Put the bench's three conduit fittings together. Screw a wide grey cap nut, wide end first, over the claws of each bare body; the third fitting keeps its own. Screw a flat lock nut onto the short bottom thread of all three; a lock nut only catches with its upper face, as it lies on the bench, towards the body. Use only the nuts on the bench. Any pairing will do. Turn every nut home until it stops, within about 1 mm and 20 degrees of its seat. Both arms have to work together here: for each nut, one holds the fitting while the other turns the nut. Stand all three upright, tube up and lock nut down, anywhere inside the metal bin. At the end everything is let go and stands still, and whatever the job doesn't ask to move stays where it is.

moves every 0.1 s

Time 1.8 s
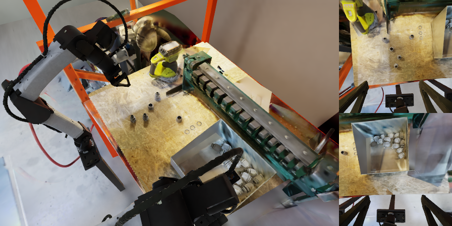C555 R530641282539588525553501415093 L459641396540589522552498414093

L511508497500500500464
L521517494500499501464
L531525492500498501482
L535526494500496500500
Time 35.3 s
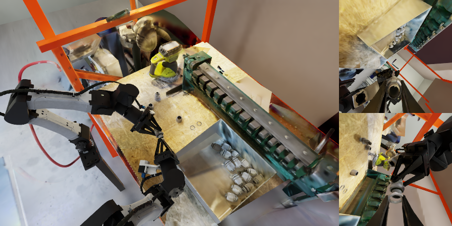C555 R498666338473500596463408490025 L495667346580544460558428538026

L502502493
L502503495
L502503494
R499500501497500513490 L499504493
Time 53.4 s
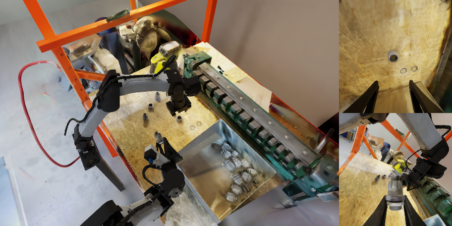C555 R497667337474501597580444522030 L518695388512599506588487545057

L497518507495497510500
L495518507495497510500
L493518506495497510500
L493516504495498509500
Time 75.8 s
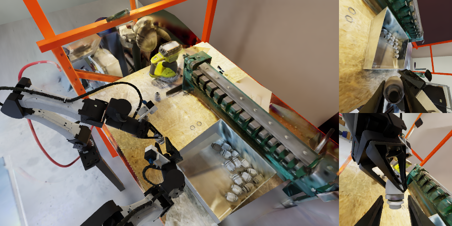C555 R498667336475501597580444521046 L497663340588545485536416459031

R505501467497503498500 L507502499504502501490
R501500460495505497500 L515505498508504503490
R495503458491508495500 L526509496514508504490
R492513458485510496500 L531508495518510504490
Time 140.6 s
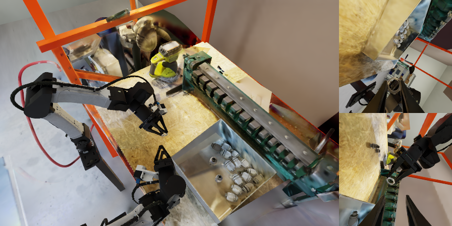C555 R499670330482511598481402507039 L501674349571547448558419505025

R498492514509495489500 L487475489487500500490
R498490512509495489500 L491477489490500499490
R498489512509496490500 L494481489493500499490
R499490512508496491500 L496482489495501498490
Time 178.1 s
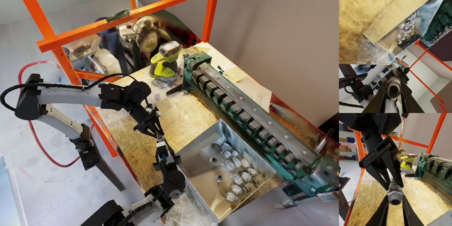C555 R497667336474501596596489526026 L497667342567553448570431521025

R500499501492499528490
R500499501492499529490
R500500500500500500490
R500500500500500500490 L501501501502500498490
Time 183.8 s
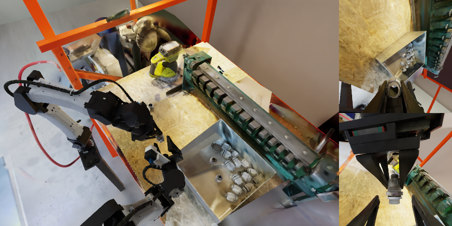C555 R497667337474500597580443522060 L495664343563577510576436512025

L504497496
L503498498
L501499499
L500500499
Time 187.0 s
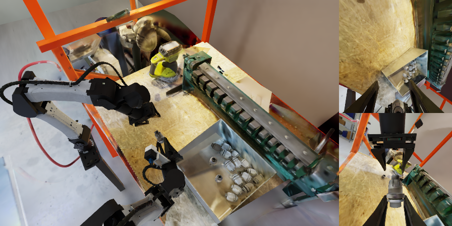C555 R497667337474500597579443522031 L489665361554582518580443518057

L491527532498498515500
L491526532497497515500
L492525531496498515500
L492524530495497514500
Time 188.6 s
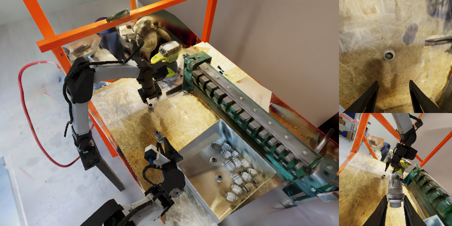C555 R497667337474500597579443522031 L483695408508599509589489545057

L490515506491498506500
L490515505491498506500
L490513503492498505500
L492511501492499505500
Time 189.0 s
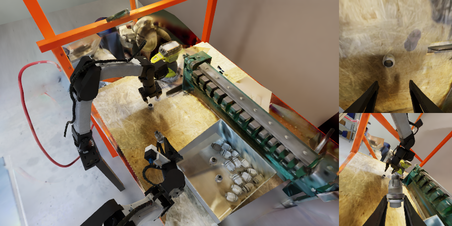C555 R497667337474500597579443522031 L482699412505600506588493547057

L492511500493499505500
L492511500493499505500
L491511499492498505500
L491510499493498504500
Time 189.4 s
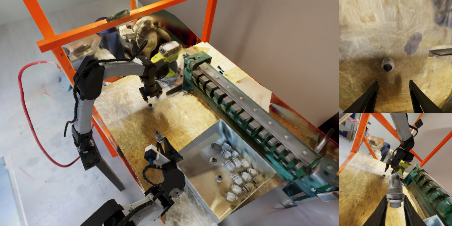C555 R497667337474500597579443522031 L482701414503600505588495548057

L491507497493499504500
L491506495494499503500
L492505494494499503500
L492505494494499503500
L492505494494499503500
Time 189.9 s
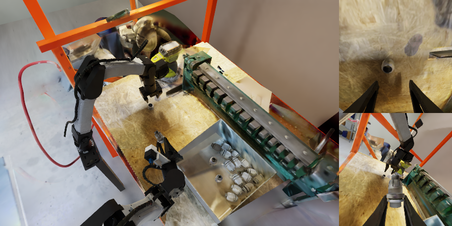C555 R497667337474500597579443522031 L482701414503600504588496548057

L492505494494499503500
L493505494495499503500
L496503496497500502500
L498501497
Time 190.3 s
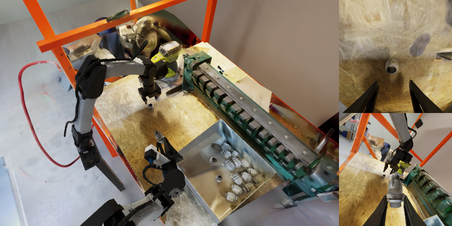C555 R497667337474500597579443522031 L480702413500600499587500549057

hold
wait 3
L499508501
L498515501
L498522501
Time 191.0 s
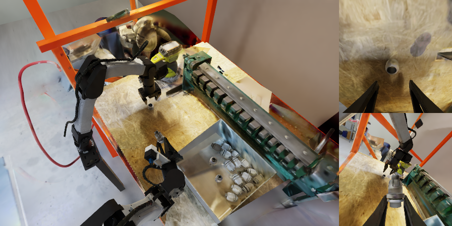C555 R497667337474500597579443522031 L480704413501600499587500549057

L496526500
L498525501
L499522502
L500515502
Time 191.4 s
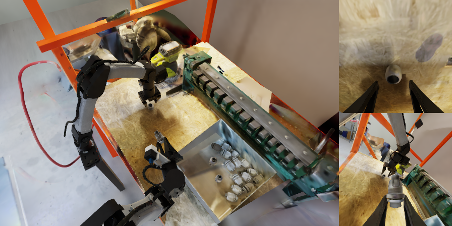C555 R497667337474500597579443522031 L479709412500600499587501549057

L499513501
L498513501
L497515500
L497516499
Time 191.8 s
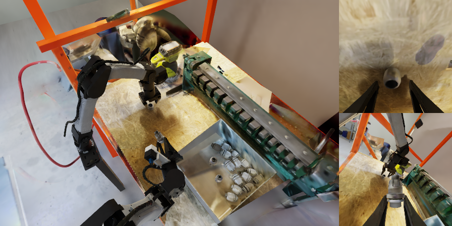C555 R497667337474500597579443522031 L479712413501600499587500549057

L497517499
L498513499
L498510500
L498507499
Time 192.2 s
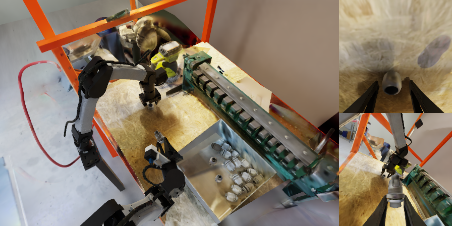C555 R497667337474500597579443522031 L480714413501600499587500549057

L497507499
L497507498
L497506498
L497505499
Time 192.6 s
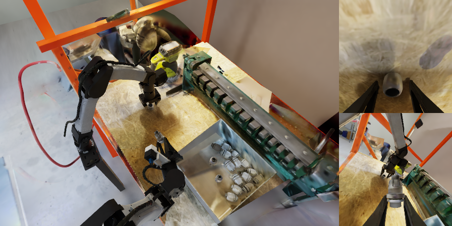C555 R497667337474500597579443522031 L479715413501600499587500549057

L498503500
L499502500
hold
hold
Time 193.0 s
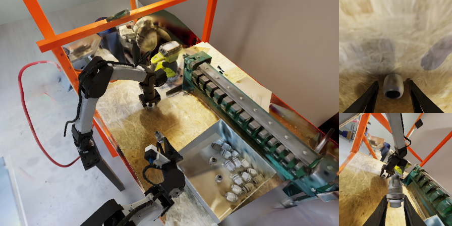C555 R497667337474500597579443522031 L479715413501600499587500549057

hold
hold
L499500500499500501460
L499500500499500501460
L500500500500500501462
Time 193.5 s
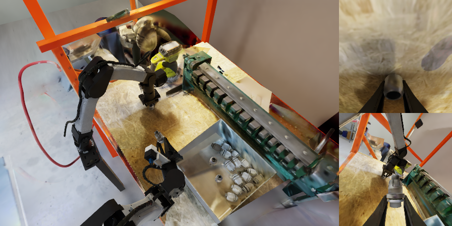C555 R497667337474500597579443522031 L479716413500600499587500549032

L500499500500500501469
L500499500500500501469
L500499500500500500469
L500487495499499498490
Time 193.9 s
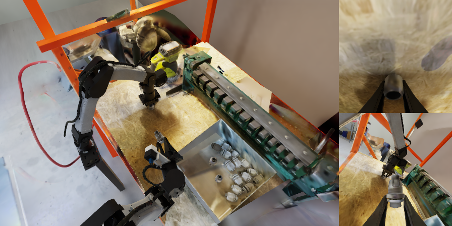C555 R497667337474500597579443522031 L479716413500600499587500549032

L501475490498499496490
L503460476494499490490
L506446463492499484490
L510437452490498478490
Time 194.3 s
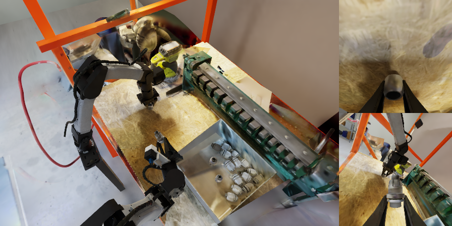C555 R497667337474500597579443522031 L478707407507600494587497549032

L511439444487498476490
L512445439484499476490
L512449437481500476490
L512448436480500476490
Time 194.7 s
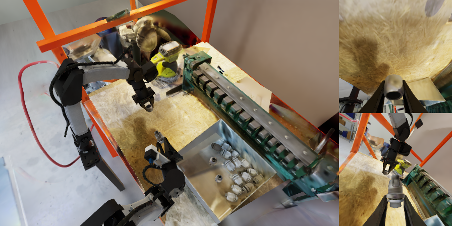C555 R497667337474500597579443522031 L480692392528594482585485551032

L512446436479501476490
L512444436479503477490
L512444436478504477490
L511445436477505479490
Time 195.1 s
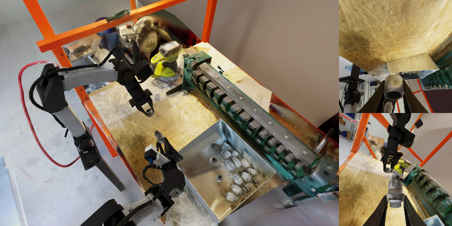C555 R497667337474500597579443522031 L484678375545582465582477552032

L509445435476506480490
L508446437475507481490
L508446438476508481490
L508458452481506485490
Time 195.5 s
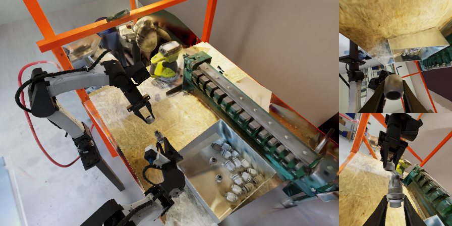C555 R497667337474500597579443522031 L486665358553566447582475551032

L508469465486504488490
L507479477490502491490
L506484482493502492490
L506483483495502491490
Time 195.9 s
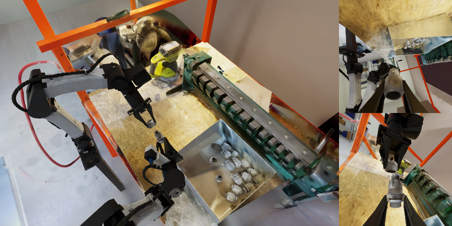C555 R497667337474500597579443522031 L488663352554561441582477552032

L505483483495502491490
L505483484496502491490
L503483487496502491490
L503483490497502492490
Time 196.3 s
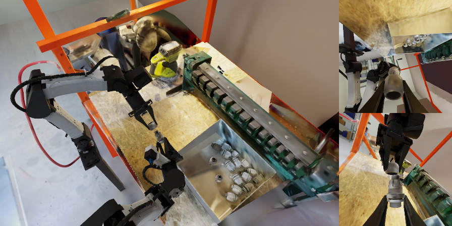C555 R497667337474500597579443522031 L489662350555558440582477552032

L501484491497502492490
L501485491498502492490
L501484491498502492490
L500485491498503493490
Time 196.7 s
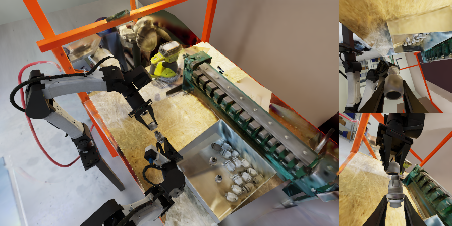C555 R497667337474500597579443522031 L489661349556557439582476552032

L500486493498502494490
L500492495498502496490
L501496498
hold
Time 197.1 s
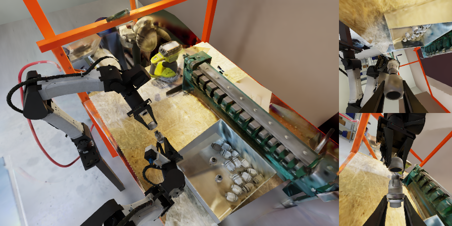C555 R497667337474500597579443522031 L489658348557553437581473551032

hold
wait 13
L501503498
L502503496
L504505494
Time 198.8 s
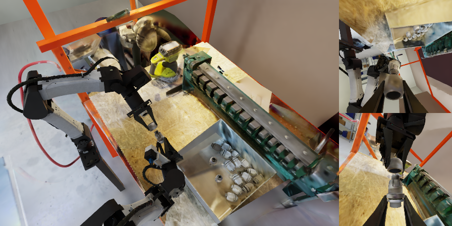C555 R497667337474500597579443522031 L489659347556553436582473550032

L505505494
L505503497
L505501501501497499490
L504499503502497499490
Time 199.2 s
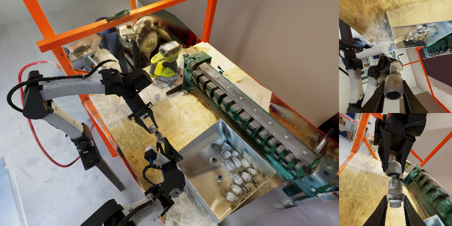C555 R497667337474500597579443522031 L490660345555552435583474550032

L503499503502497499490
L502499502
L502499502
L501498501
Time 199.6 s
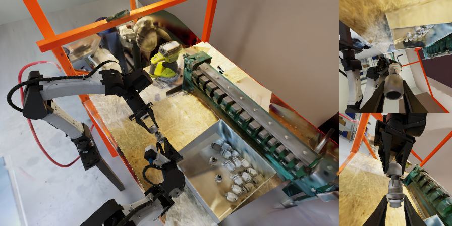C555 R497667337474500597579443522031 L491661345556553437582474551032

L501497501
L500497500
hold
hold
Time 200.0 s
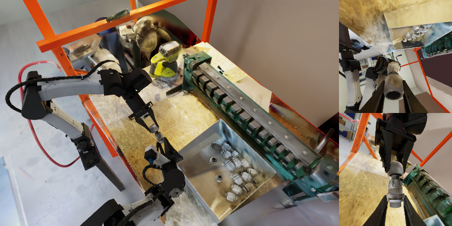C555 R497667338474500597579443522031 L491660346558553438581472552032

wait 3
L501500499
L501501498
L502502498
L503503498
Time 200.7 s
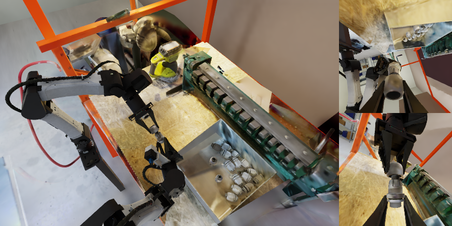C555 R497667338474500597579443522031 L491660345557553438581472551032

L504503498
L504503497
L505504497
L505504497
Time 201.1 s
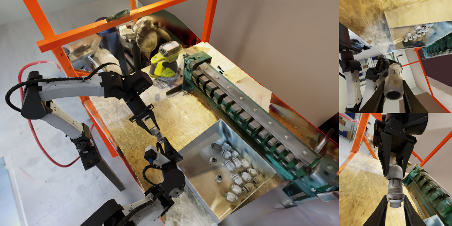C555 R497667337474500597579443522031 L492661344557553438581472551032

L506504497
L506505495
L507506494
L507506493
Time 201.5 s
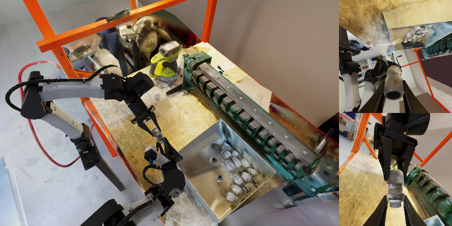C555 R497667337474500596579443522031 L493662343558554439581471551032

L507506493
L508506493
L506505495
L505503496
